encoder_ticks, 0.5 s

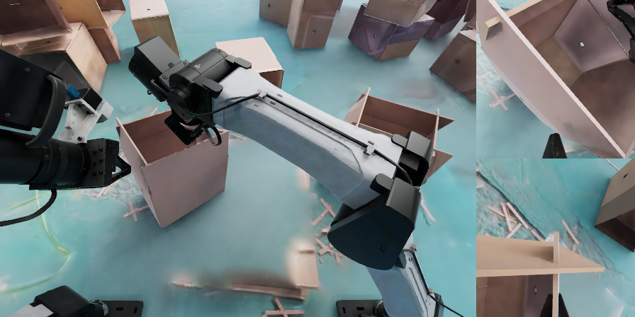R joints 53 131 136 -62 23 1, 385 97 208, 61 17 -77, 60 -74 31, 4. L joints -24 64 74 -71 2 -25, 230 202 245, 43 -23 -87, -6 -97 23, 0. Camera 37 -7 554, 57 1 -82, 0 -100 -2
2655,3538,3599,1338,2313,2064,4,1769,2771,2887,1244,2068,1768,0

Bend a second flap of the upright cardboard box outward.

2602,3492,3513,1413,2119,2127,0,1650,2819,2839,1363,1998,1646,0
